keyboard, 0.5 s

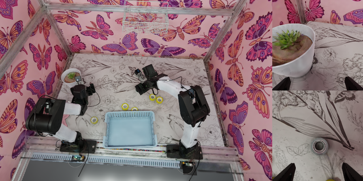R 47 812 518, -34 86 37, 76 1 65, 81. L -346 803 523, -27 37 89, 96 3 28, 92. Camera 893, 1 86 52, 100 -1 0

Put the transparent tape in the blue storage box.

R> a12 f48 w14 x1
